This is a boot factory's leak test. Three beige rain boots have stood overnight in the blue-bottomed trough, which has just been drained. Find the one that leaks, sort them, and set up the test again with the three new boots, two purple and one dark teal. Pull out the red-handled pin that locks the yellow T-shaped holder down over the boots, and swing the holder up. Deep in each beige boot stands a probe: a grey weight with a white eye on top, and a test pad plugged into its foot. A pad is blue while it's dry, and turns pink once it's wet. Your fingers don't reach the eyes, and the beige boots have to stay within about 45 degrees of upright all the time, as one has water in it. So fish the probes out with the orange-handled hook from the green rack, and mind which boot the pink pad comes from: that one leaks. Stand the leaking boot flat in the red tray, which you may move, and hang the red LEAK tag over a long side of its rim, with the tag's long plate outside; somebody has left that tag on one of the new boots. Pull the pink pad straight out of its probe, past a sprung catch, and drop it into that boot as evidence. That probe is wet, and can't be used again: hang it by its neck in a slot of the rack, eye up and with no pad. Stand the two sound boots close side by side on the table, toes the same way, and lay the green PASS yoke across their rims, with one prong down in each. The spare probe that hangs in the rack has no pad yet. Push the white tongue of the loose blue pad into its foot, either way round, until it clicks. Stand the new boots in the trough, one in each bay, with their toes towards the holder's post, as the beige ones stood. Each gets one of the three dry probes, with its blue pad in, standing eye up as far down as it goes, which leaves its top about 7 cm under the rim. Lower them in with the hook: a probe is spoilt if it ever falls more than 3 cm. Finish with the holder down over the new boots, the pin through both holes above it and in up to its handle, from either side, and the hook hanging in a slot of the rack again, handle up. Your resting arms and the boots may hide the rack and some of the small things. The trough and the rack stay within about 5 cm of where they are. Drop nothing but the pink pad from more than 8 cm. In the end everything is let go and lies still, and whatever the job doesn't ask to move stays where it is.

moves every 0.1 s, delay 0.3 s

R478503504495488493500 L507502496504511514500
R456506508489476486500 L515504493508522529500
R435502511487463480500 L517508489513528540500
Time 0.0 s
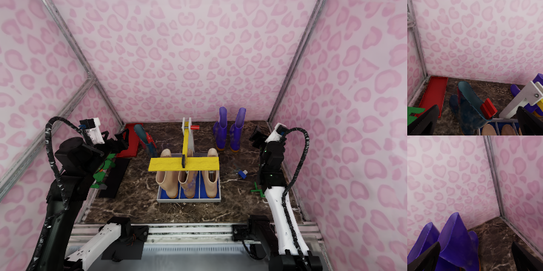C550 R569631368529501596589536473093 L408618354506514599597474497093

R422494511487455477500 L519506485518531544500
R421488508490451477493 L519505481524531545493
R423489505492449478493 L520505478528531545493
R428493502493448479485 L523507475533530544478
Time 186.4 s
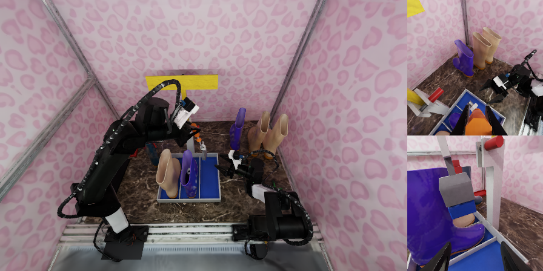C550 R514668354415497552551514585064 L490605348574540554561495421020

R541476548466550488510 L443489506503508495490
R546483545466550483507 L438500508501509498490
R552496540465550480507 L437509512500507502490
R555503533466549478500 L439516513498506504490
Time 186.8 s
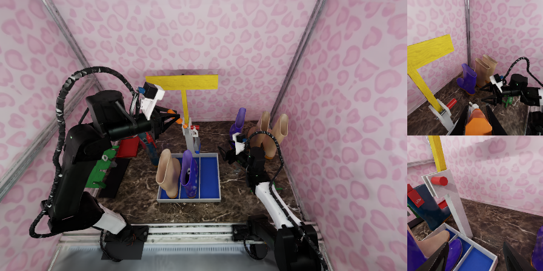C550 R521650369444509583582525552072 L473587347580518557559492420020

R557505523469548479500 L453530519495505509490
R556501517472547480500 L464541527492503512490
R544492518480539485500 L480542530492503512490
R533484523488531490500 L487539529492502510490
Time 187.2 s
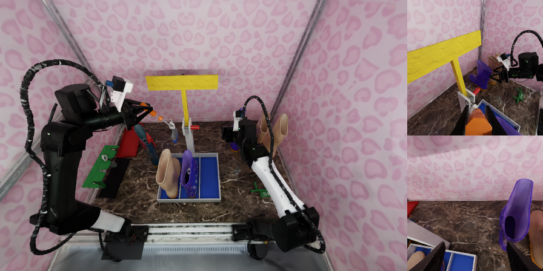C550 R530642387487540591598520506080 L448589358576519562564492424020

R524488511493520493500 L493524514495502507490
R518494499496513495500 L496509501499503504490
R514498490497507496500 L497501492
R510494493499505497500 L497499491
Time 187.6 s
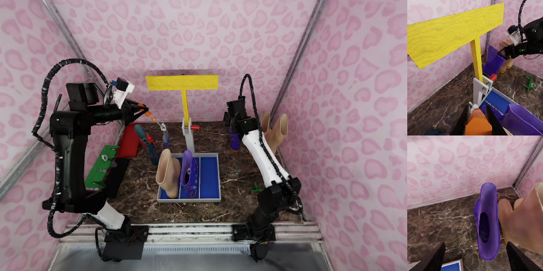C550 R539638399521555581595506470080 L441601370573532561566493425020

R508492496501504498500 L498501492
R507490497502503498500 L498500493
R505491498502502499500 L499499493
R504493499 L500498493
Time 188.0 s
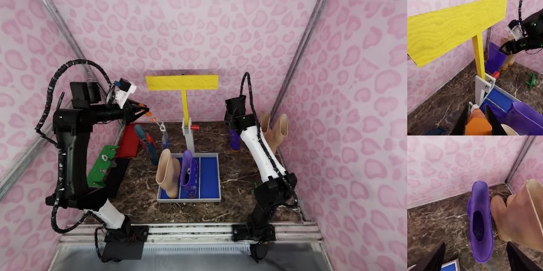C550 R541640398528558577593502464080 L440602371572534560565495424020

R502494499 L501497494
R501496499 L501497495
R501498499 L500497496
R501498499 L500498498
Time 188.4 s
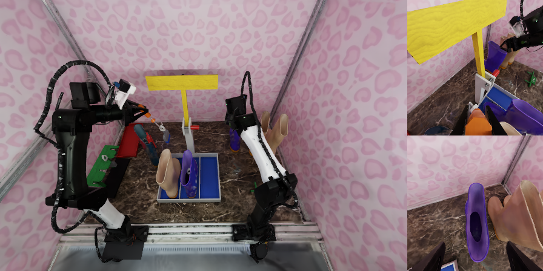C550 R543638398530557577593501462080 L440603371573535559565494424020

R501498499
hold
hold
hold
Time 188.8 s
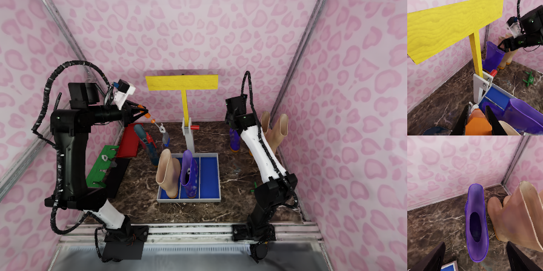C550 R543638398530557577593501462080 L440602369573534558564494423020

hold
hold
hold
R499502501
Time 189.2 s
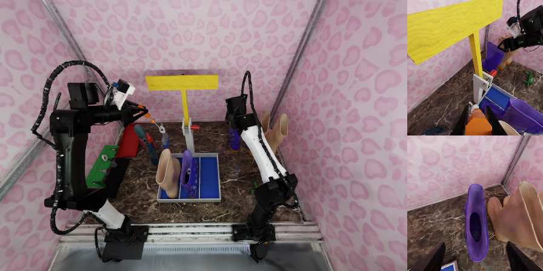C550 R543638398530556577593502462080 L440602369574534558564494423020

R499502501
R499502501
R499502501
R499502501
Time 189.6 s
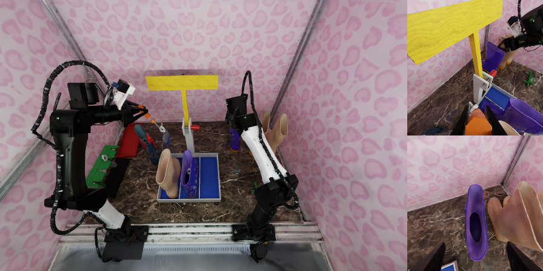C550 R543637397530556577593502462080 L440602369574534559564494423020

R499502501
R499502501
hold
hold
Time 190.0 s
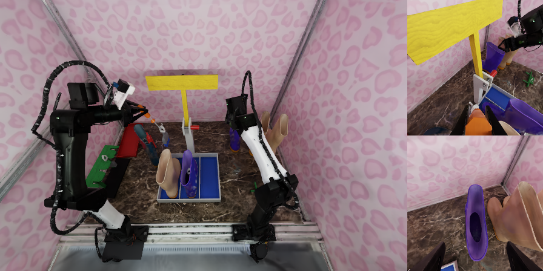C550 R543637397530556577593502462080 L440602369574534559564494423020

hold
hold
hold
hold
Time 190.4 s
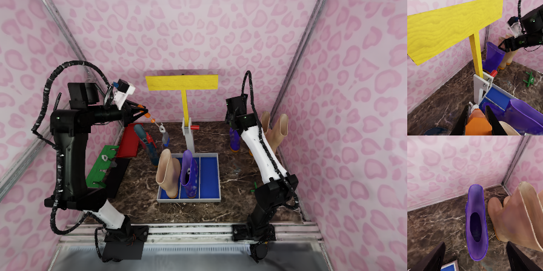C550 R543637397530556577593502462080 L440602369574534559564495423020

hold
hold
hold
hold
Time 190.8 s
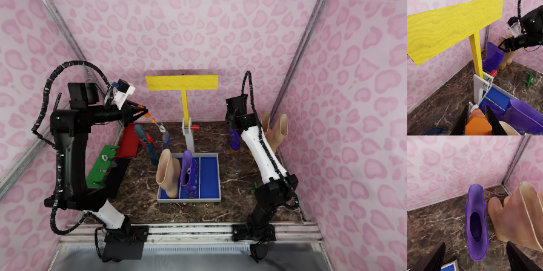C550 R543637397530556577593502463080 L440602369574534559564495423020

hold
hold
hold
hold
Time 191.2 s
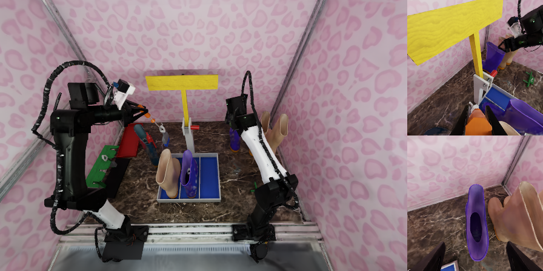C550 R543637398530556577593502463080 L440602369574534559564495423020

hold
hold
hold
hold
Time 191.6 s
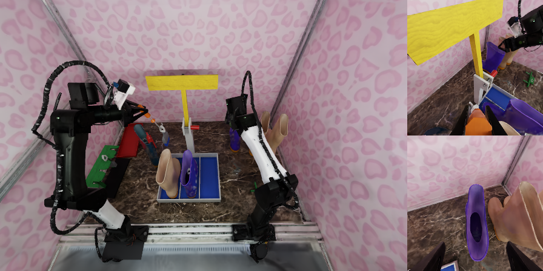C550 R543637398530556577593502463080 L440602369573534559564495423020

hold
hold
hold
hold
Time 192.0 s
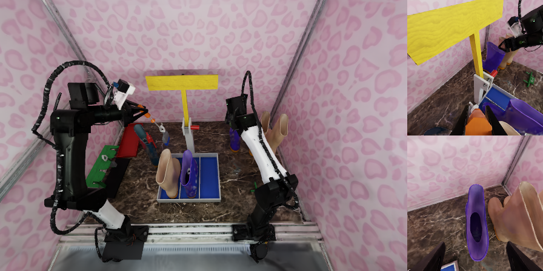C550 R543637398530556577593502463080 L440602369573534559564495423020

hold
hold
hold
hold
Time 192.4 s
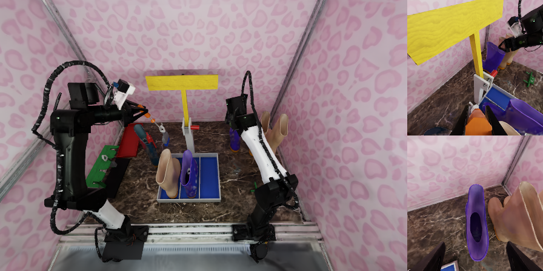C550 R543637398530556577593502463080 L440602369573534559564495423020

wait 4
R502514508492499501500
R505528517483498503500
R511536534480499504500
R515541541480500505500
R514536537486500504494
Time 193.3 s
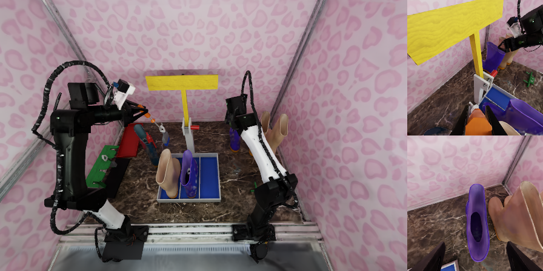C550 R543639399529558576593502463080 L440602369573534559564495423020

R510528531492499503494
R508523521495499502487
R508519518497499501490
R505513510498499500495
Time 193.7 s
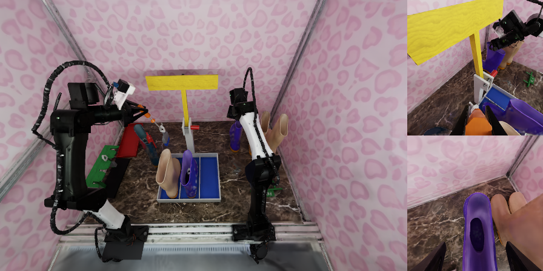C550 R548651416528570566592501460077 L440602369573534559564495423020

R503506506
R501499503
R500498502
R500498502
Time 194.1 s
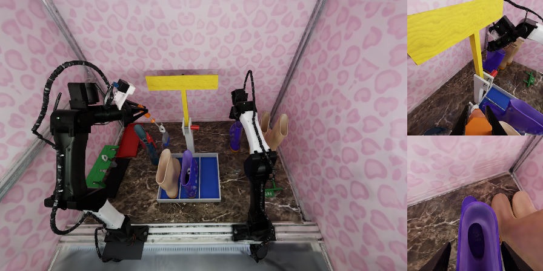C550 R550658421527573563592500460066 L440602369573534559564495423020

R500498502
R500498501
R501498501
hold
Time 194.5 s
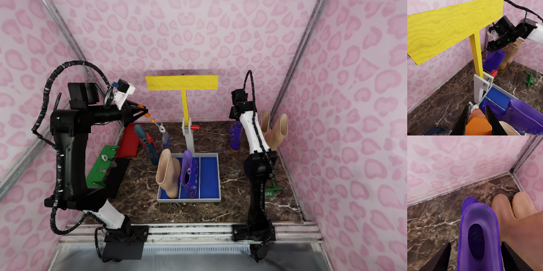C550 R550658421527573563592500461066 L440602369573534559564495423020

hold
hold
hold
hold
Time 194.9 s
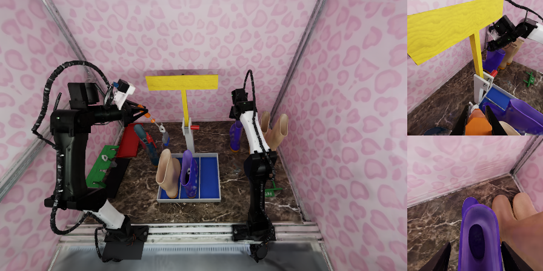C550 R550658422527572564592500461066 L440602369573534559564495423020

hold
R500501499500500500460
R500501499500500500460
R499501500500500500460
R498501499499500500472
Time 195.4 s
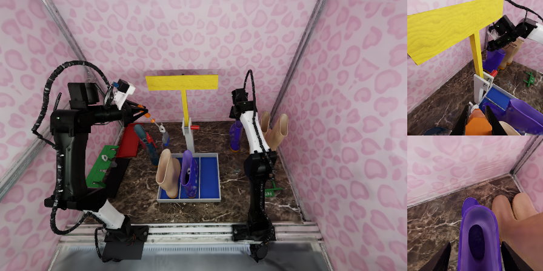C550 R551658422527572564592500461056 L440602369573534559564495423020

R499501499499500500483
R500501499499501500487
R500501499499501500487
R500501499499501500487
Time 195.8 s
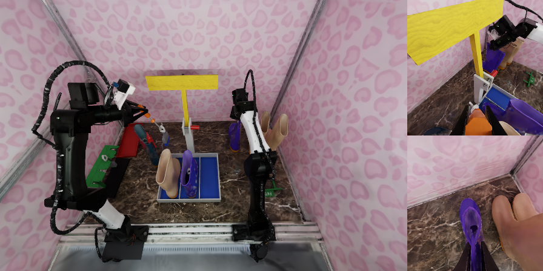C550 R551658422526572564592501461013 L440602369573534559564495423020

R501501498
R501501498
R501501498
R501501498
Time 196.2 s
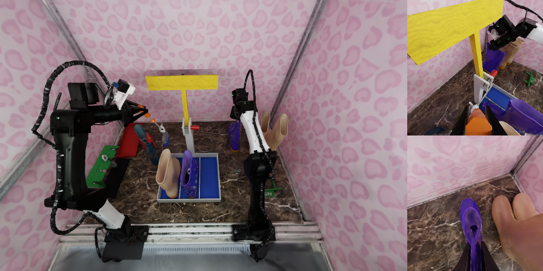C550 R551658422527572564592500461013 L440602369573534559564495423020

R502494496
R502487494
R501475491503501498490
R501463488507501497490
R500453483510500496490
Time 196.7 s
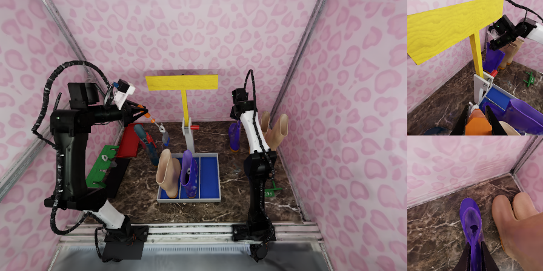C550 R551658422526573563592501461013 L440602369573534559564495423020

R499442478512500496490
R499437476513500496490
R500433479516500497490
R501437489518500498490
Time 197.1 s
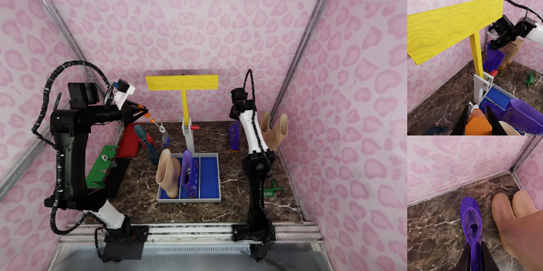C550 R550658421527574561592499460013 L440602369573534559564495423020

R503441496519500499490
R503446501518501499490
R503450503518501499490
R503450503518501499490
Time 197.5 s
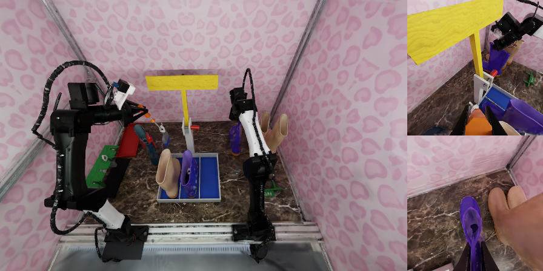C550 R549654414528575560592496461013 L440602369573534559564495423020

R502450503518500500490
R502451504517500500490
R501457505516500501490
R500468508513500501490
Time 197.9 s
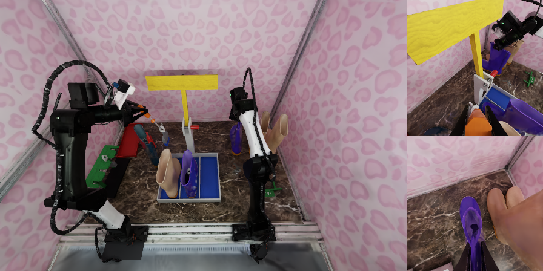C550 R549652414529574561592496461013 L440602369573534559564495423020

R499480509510500501490
R493489502507501502490
R488494493504502502490
R479497475501502502490
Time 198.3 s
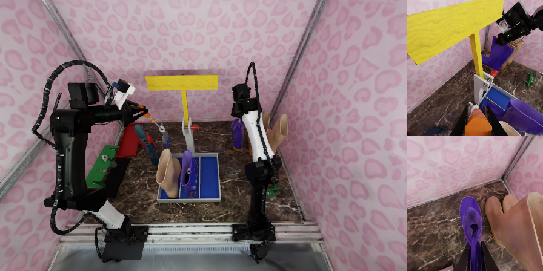C550 R550642412530567568592499461013 L440602369573534559564495423020

R474497462499502503490
R470498453498503503490
R469498449497503503490
R471502446495503503490
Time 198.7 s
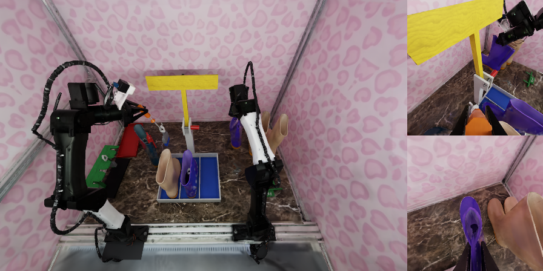C550 R545639409530565570592500461013 L440602369573534559564495423020

R472508445492502503490
R475513444490498502490
R476514443489495502490
R478516443490493501490
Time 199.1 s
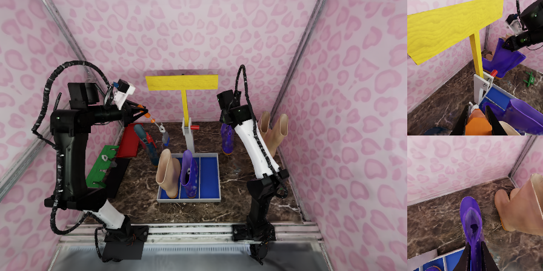C550 R532634393524564573593505465013 L440602369573534559564495423020

R479515442490493500490
R478518443491495500490
R478520445491498499490
R479523450491500498490
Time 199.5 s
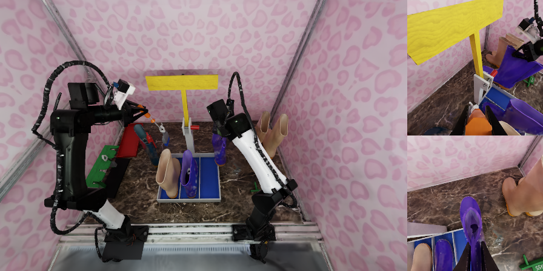C550 R521633376515567572596507474013 L440602369573534559564495423020

R481524455492502496490
R487522466493502495490
R491520474494502495490
R501517486495504494490
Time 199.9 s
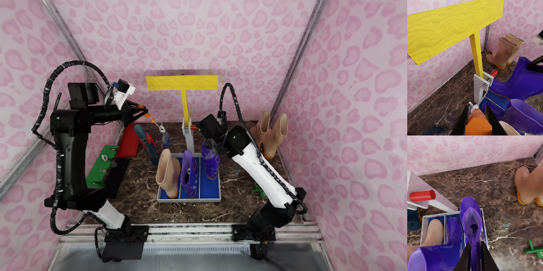C550 R510633358504570572598511484013 L440602369573534559564495423020

R508516494496505493490
R512515498496506492490
R512515499496505492490
R511515499496504492490
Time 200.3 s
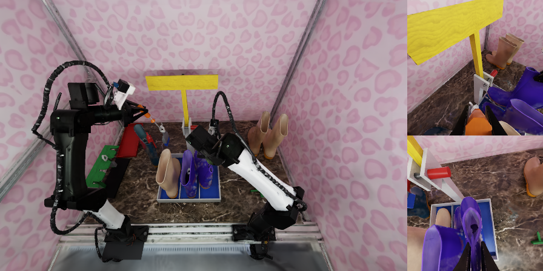C550 R503634350499571570598513488013 L440602369573534559564495423020

R510515499496504492490
R509514499496503493490
R506511499497502494490
R503509500497501495490
